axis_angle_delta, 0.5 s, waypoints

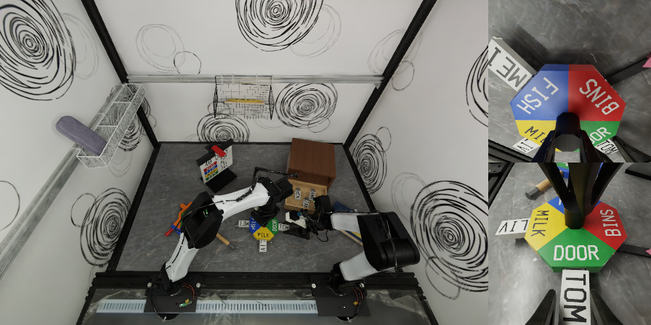R 211 -135 36, 7 85 -52, 100 -8 0, 32. L 226 -38 74, 0 -1 -100, 65 -76 1, 26. Camera -137 52 894, 64 -1 -77, 0 -100 1

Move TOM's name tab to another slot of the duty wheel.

right position: -0.4 -2.8 -0.2; rotation: -0.80 -0.01 0.60 1.3; gripper: 2.0
left position: -0.2 0.0 -0.2; rotation: 0.72 0.65 -0.25 0.6; gripper: 1.9
